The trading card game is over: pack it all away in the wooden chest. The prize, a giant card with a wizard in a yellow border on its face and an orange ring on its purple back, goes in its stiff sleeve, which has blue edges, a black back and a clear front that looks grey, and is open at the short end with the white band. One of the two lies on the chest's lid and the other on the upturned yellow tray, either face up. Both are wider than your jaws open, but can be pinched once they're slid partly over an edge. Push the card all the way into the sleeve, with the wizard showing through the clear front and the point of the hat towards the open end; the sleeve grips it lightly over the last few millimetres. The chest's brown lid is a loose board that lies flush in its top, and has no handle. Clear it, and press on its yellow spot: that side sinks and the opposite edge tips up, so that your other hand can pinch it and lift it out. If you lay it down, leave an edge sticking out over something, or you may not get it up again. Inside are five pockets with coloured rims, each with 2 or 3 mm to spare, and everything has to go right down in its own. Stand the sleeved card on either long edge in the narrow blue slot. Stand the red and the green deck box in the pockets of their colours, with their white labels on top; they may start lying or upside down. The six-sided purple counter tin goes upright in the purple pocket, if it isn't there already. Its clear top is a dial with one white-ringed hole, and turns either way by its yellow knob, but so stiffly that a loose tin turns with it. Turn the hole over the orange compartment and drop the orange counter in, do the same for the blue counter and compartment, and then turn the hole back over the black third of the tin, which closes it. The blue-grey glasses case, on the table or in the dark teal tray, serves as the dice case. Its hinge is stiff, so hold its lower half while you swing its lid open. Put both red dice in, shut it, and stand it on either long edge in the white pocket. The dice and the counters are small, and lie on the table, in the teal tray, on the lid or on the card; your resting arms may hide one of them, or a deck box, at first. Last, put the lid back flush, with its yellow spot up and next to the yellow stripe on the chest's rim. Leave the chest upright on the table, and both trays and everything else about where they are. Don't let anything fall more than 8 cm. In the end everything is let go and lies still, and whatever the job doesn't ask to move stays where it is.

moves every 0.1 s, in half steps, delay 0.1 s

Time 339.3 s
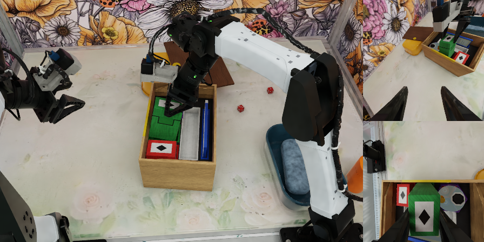C553 R489663383451586485506521598048 L439641376558560555557518420060

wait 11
R505502503
R509502506
R514504512
R517504516
R520504519
R520504519
R523504522
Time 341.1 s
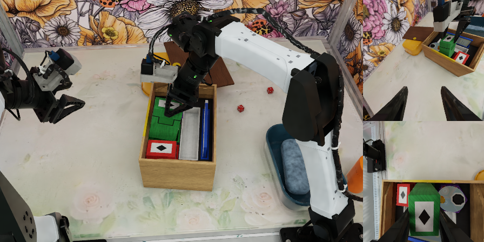C553 R489663383450585484504521598048 L439641376558560555557518420060

R527504525
R523504524
R517502521
R517500521
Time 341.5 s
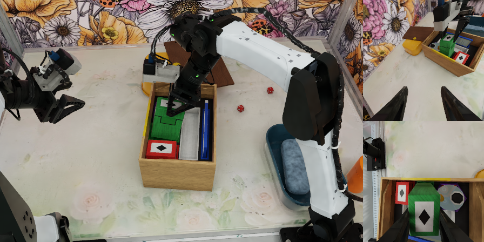C553 R490663384451586484503521598048 L439641376558560555557518420060

R517500521
R517500521
R517500521
R516500518
R513498516
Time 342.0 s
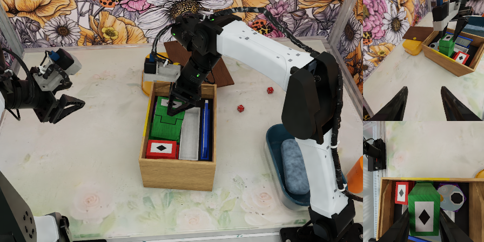C553 R490664385450584482503523597048 L439641376558560555557518420060

R511498513503504497490
R509498513505504497490
R509498513505504497490
R511500515508504492490
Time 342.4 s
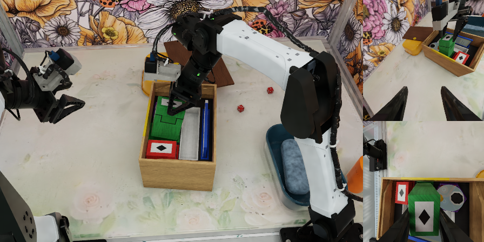C553 R490664385450584481503523597048 L439641376558560555557518420060

R512504517513506489490
R511506515519506482490
R509508513524508477490
R506510508530508472490
R507512506530508470490
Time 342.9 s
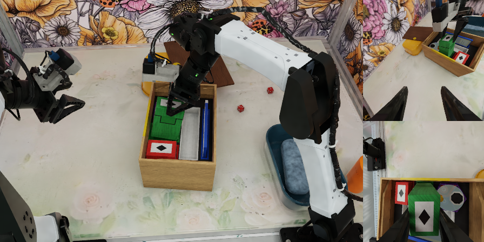C553 R490664384452586483504521598048 L439641376558560555557518420060

R507510506532508471490
R509506506534506471490
R512502509529506476490
R513498507528504480490
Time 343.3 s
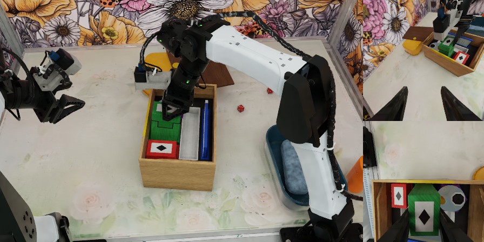C553 R488666383461592491507512599048 L439641376558560555557518420060

R511496507525504482490
R511494507525504482490
R507494504522502485490
R505494503519502488490
